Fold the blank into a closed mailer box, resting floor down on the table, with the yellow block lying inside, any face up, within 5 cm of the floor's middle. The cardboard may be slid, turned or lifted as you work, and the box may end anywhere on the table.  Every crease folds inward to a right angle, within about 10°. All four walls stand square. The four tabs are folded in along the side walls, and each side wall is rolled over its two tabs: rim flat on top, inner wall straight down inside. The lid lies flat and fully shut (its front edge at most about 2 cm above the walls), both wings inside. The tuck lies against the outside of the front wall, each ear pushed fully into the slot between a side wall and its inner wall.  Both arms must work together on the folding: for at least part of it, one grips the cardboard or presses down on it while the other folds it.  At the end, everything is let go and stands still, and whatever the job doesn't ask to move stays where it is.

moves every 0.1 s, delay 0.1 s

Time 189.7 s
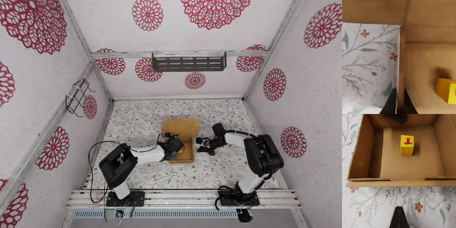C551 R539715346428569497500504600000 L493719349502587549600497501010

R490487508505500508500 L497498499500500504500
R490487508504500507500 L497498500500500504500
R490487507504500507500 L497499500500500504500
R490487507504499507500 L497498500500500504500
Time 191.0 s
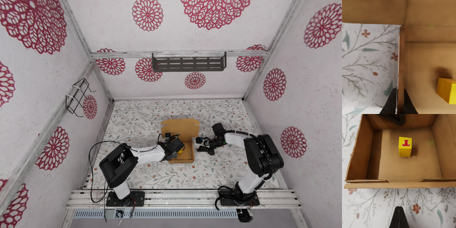C551 R538714347427568498500503600000 L493719349501587548600499501010

R494491505503500505500 L498498500
R496493504502500503500 L498498500
R497493503502500503500 L498498500
R497494502 L499498500
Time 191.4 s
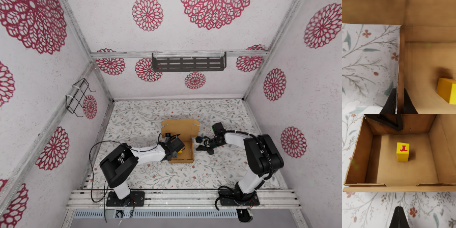C551 R537713348425566499500501600000 L493719349499588548600500501010

R497494502
R497495502
R498495501
R498495501
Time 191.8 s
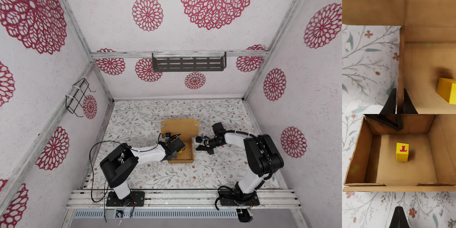C551 R537713348425566500500500600000 L492719349498587549600502501010

R498495501
R498495501
R498495501
R498495501
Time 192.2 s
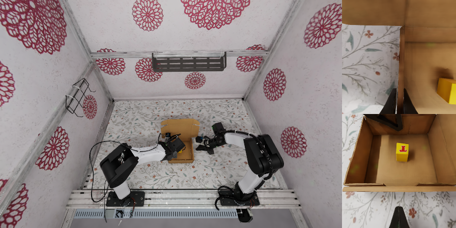C551 R537713348424565500500500600000 L492719349498587549600501502010

R498495501
R498495501
R499496501
R499497501
R499497501
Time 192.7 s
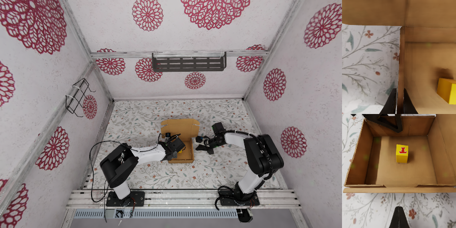C551 R536713348424565500500501600000 L492719349498587549600501502010

R500497500
R500497500
R500497500
R500497500
R500498500
R500498500
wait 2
